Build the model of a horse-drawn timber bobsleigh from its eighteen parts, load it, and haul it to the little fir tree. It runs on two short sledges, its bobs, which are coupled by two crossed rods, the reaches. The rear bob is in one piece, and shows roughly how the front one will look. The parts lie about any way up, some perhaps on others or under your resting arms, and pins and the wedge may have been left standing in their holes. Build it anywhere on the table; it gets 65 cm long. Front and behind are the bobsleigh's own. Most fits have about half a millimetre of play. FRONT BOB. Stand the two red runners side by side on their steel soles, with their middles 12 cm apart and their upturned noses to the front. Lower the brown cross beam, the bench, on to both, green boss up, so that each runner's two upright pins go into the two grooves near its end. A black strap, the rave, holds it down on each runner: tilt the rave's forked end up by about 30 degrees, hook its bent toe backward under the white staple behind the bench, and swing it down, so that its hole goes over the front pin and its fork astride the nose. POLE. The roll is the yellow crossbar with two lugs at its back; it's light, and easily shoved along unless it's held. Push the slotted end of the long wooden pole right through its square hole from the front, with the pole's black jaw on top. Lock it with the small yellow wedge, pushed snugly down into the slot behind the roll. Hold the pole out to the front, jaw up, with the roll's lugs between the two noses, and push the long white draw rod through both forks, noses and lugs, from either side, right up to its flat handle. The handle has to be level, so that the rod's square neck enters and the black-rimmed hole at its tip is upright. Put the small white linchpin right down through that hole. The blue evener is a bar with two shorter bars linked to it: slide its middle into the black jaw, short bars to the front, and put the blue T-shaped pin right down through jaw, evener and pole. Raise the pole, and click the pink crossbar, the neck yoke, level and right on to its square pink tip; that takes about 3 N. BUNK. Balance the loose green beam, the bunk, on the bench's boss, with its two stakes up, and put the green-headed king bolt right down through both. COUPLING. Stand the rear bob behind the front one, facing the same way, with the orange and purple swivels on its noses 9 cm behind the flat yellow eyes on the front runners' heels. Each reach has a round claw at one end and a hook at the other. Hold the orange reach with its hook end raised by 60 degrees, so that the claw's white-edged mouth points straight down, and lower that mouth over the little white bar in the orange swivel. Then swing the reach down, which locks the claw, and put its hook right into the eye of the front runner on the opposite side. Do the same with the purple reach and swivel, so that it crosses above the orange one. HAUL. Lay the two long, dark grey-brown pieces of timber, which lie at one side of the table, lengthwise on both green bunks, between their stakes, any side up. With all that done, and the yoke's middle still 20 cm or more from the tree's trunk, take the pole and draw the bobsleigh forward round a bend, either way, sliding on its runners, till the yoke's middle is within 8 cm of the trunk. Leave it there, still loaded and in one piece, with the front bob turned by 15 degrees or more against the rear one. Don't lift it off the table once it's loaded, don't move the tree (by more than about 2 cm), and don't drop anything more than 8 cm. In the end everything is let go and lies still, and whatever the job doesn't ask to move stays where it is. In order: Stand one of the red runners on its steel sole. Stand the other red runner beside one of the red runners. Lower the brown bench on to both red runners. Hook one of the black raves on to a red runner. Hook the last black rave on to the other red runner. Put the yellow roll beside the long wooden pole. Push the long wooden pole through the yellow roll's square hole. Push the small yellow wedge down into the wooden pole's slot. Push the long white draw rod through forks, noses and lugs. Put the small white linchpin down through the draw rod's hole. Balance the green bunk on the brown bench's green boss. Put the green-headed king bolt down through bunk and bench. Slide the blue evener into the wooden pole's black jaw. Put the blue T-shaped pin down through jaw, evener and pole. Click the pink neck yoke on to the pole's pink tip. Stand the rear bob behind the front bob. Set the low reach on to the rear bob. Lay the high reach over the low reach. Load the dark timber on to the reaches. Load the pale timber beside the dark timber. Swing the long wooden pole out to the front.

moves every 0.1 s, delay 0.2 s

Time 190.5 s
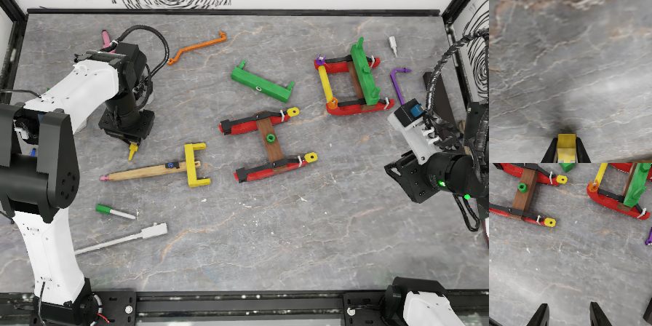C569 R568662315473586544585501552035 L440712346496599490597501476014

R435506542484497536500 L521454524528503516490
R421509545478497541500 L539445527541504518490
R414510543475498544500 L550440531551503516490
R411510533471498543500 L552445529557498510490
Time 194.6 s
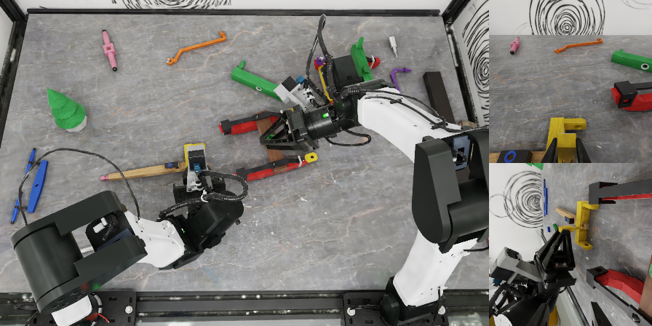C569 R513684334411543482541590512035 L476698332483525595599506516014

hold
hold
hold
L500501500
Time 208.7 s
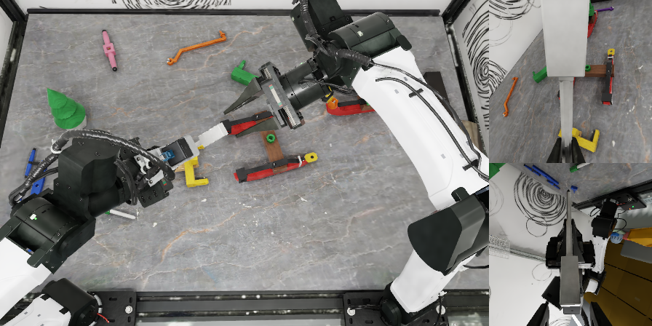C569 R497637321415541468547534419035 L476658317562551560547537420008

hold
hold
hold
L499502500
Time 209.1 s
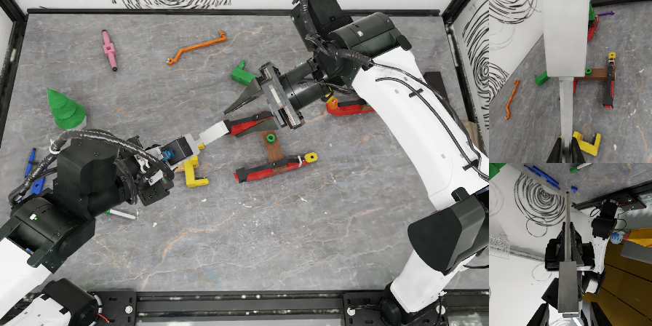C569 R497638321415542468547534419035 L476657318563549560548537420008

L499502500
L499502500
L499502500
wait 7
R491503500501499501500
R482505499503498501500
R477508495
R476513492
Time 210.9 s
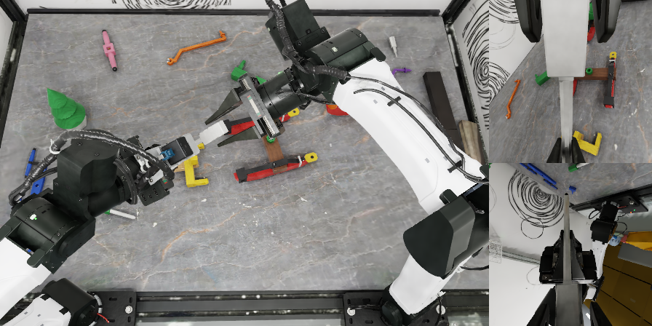C569 R490642319416542465550535421035 L476657318562549561548537421008

R499496498
R500496497
R500497497
R500497496
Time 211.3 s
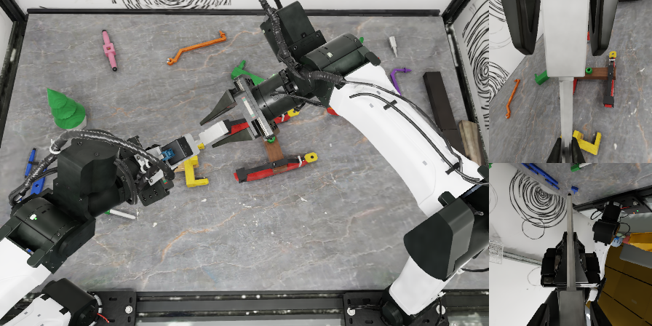C569 R488642319416542466549536421035 L476657318562550561548537420008

R500498496
R500499497500500500494
R500500499500500500494
hold
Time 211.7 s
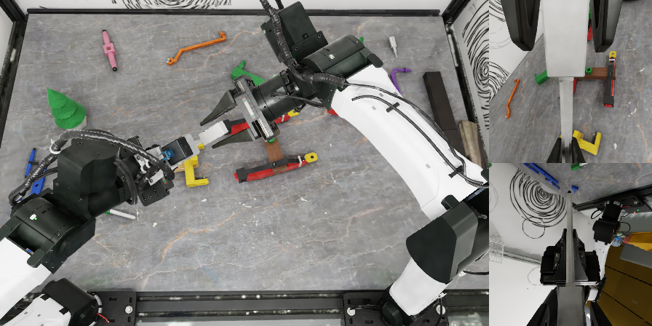C569 R488642318415541467549536421034 L476657318562550561548537420008

hold
hold
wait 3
R500501500500500500481
R500501500500500500481
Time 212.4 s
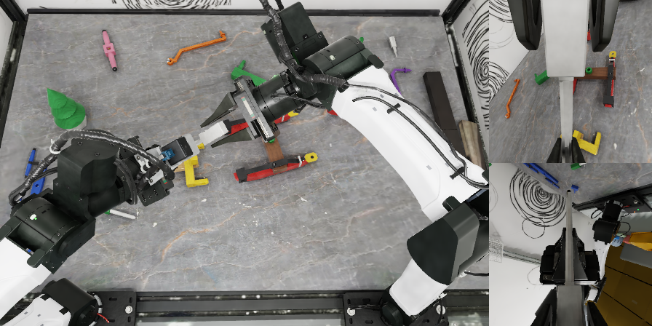C569 R488641318415541467549536421030 L476657318562550561548537420008

R500501500500500500490
R500500500500500500492
R500500500500500500492
R500500500500500500492
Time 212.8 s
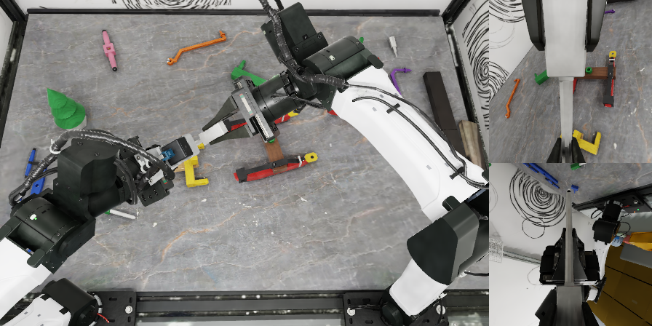C569 R488642318415541467549536421020 L476657318562550561548537420008

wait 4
L500500500500501500514
L500500500500501500512
L500500500500501500510
hold
hold
hold
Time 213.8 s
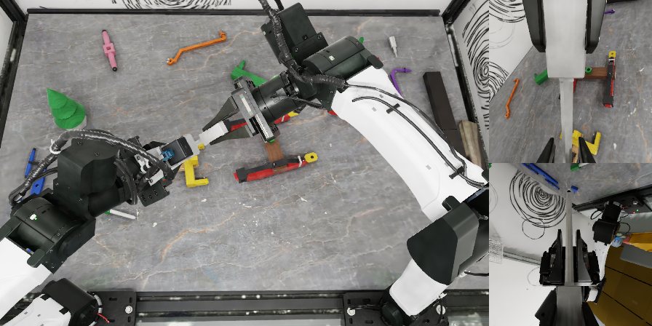C569 R488642318415542467549536420020 L476657318562550560548537420020

hold
hold
L492499490499501502500
L483498480497502504500
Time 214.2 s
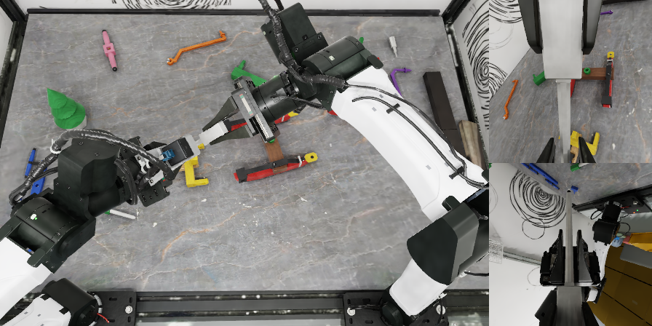C569 R488642318415542467549536420020 L476657317563550560547536420020

L477488481496505509500
L475479486495509512500
R495507494506498497490 L473495507490513516506
R490516488512497494490 L471520520483517520506
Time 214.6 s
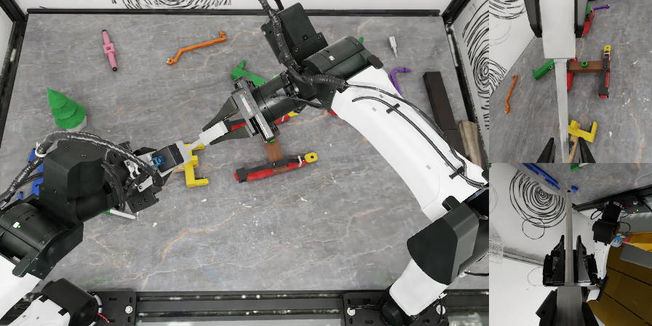C569 R488642318415542467549536420020 L471654314562553558544538419020

R482528471520493489490 L469556520476520518514
R478536459526490486490 L469569511475522512510
R477540450534487486490 L468568501480522502508
R479542448539486486490 L470556501486520494500
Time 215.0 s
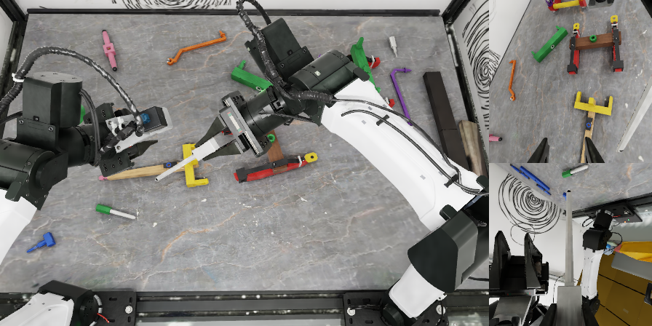C569 R484648310421551466556539427020 L460660326555571543531530410032

R485544448544485487490 L472562502488516488500
R489542450548484489490 L474570500489513485500
R496539454551484493490 L484570492491509485500
R500534458553485496490 L493565487493506486500
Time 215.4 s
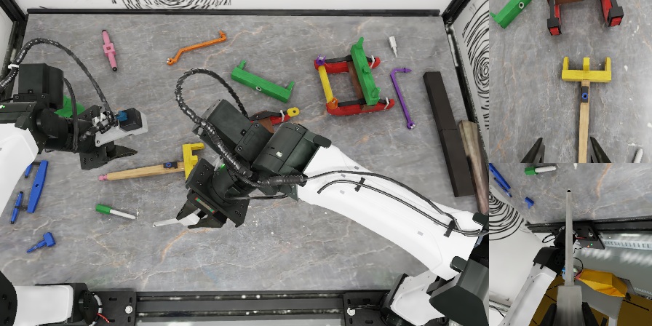C569 R478661285438572470576548457020 L447682331561576523521513403037

R508531466555487498490 L511544486496505489500
R513528473556489500490 L522528489498505492500
R523529487557493500490 L521512491499503494500
R531530499557498500490 L516505491497502495500
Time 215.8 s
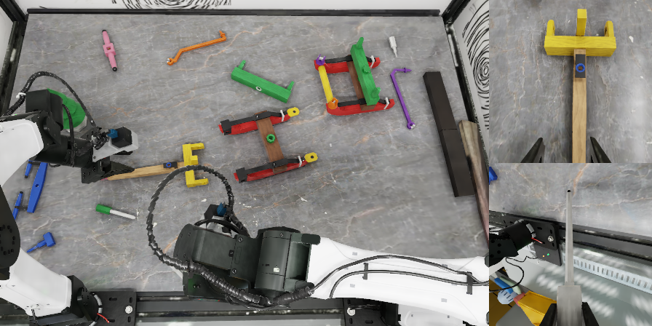C569 R482675261449586491586551502020 L442702330569571515517504402038

R540532522557505497490 L509503489494500495500
R546531538557511496490 L507503487493500495500
R549526557554517495490 L507503486492499495500
R550521567551522494490 L507503486492500495500
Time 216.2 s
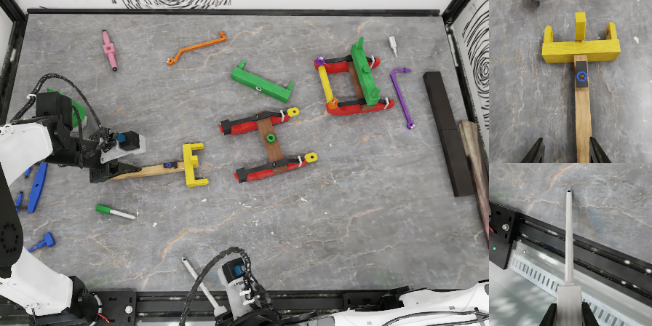C569 R496690252454584527586535537020 L445704331570570516514509401038

R545515564546520495490 L506503486492499496500
R542509555542516496490 L504503489494499497500
R530507539532509498490 L502501491495500498500
R518508526524505500490 L501500495
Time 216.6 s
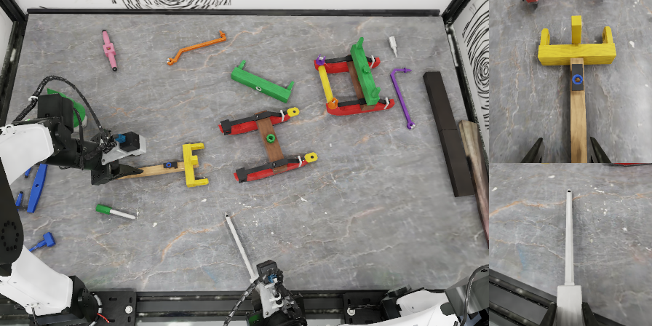C569 R511702267469569566593510534020 L446704330572568514515505401038

R507502517517503501490
R502496513513502502490
R501492511511501502490 L499499502
R502491510511501501490 L499499503
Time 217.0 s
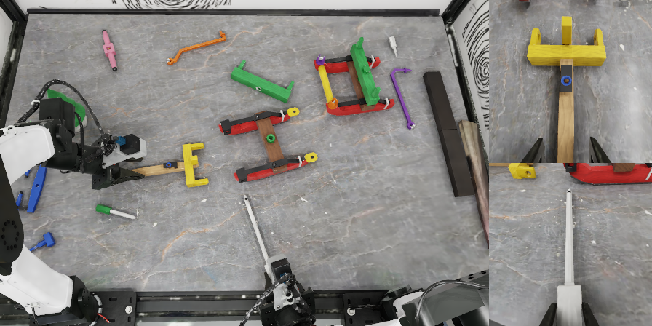C569 R516707272474559577595503530020 L447705327573568511515500401038

R504492511511501500490 L499499503
R505492511511501499490 L500499503
R505493510510501499490 L500499503
R505494508508501499490 L500499502
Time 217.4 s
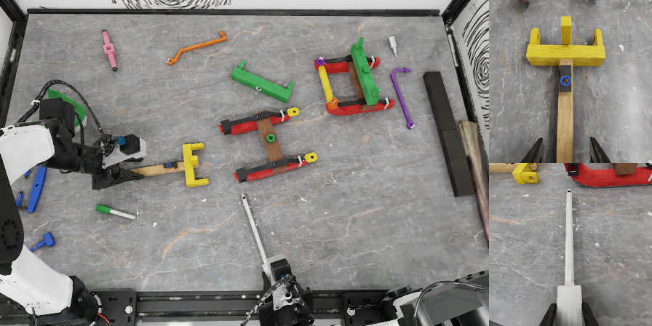C569 R516706273472557578595505530020 L447705327573568511515500401038

R504495506506501499490 L499500502
R503497504504500499490
R502499502
hold
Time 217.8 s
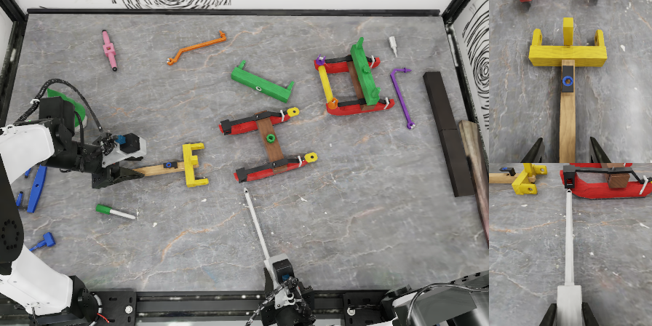C569 R516705275473551582595503530020 L447704328573568511515500401038

hold
hold
hold
L506506504501499500500
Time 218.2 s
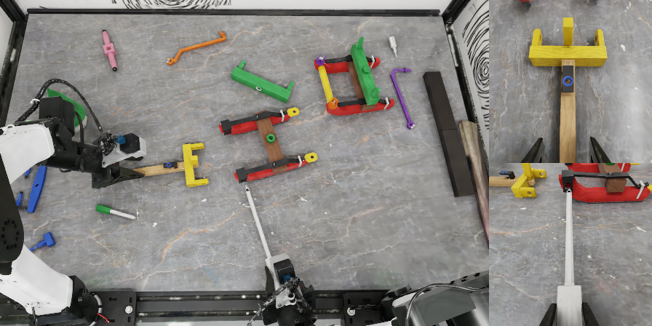C569 R517704275473550582595502530020 L447704328573568511515501401038

L512511507502498500500
L518517506
L520520501499498499500
L517519499497498499500
L513516500498498500500
